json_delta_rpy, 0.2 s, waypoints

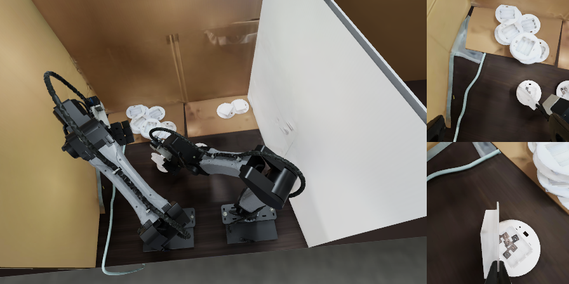R 208 145 100, 36 61 -71, 83 -55 -6, 2. L 201 264 313, 55 15 -82, 25 -97 0, 93. Camera -182 -25 923, 48 -2 -88, -9 -100 -3

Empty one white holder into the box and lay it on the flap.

{"right": {"position": {"x": 5.3, "y": -1.3, "z": -6.2}, "rotation": {"roll": 6.0, "pitch": 9.7, "yaw": -9.5}, "grip": 0.00}, "left": {"position": {"x": 0.1, "y": 0.0, "z": 0.2}}}
